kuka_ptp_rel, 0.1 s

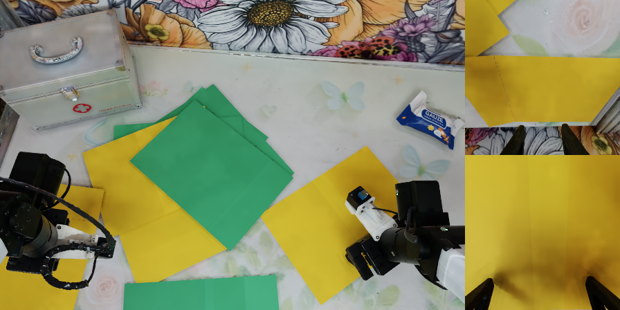R joints 5 96 50 -33 -7 -30, 303 -255 18, 17 14 -97, 59 -80 -1, 94. L joints -1 84 59 -65 -13 89, 238 337 103, 0 23 -97, -100 1 0, 39. Camera 149 3 772, 40 3 -92, 8 -100 0

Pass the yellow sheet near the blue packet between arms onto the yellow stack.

R: PTP_REL {A1 0.02, A2 0.01, A3 0.06, A4 -0.13, A5 0.06, A6 0.01}
R: GRIP(94.2)
L: GRIP(39.7)
